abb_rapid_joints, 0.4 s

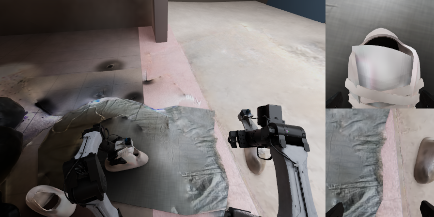R joints -13 75 95 -82 -5 -12, 271 -299 308, 47 -2 -88, -1 -100 2, 95. L joints 17 106 79 -69 32 100, 330 258 98, 8 -53 -85, -99 -15 0, 95. Camera -48 53 856, 69 -3 -72, -4 -100 0
T_ROB_R: MoveAbsJ [-13.3,75.1,95.3,-82.4,-5.2,-12.3], vmax, fine, tool0;
T_ROB_R: g_MoveTo 94.6;
T_ROB_L: MoveAbsJ [17.0,106.2,79.2,-68.5,31.9,99.6], vmax, fine, tool0;
T_ROB_L: g_MoveTo 94.6;

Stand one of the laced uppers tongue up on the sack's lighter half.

T_ROB_L: MoveAbsJ [17.0,106.2,79.2,-68.5,31.9,99.5], vmax, fine, tool0;
T_ROB_L: g_MoveTo 89.8;
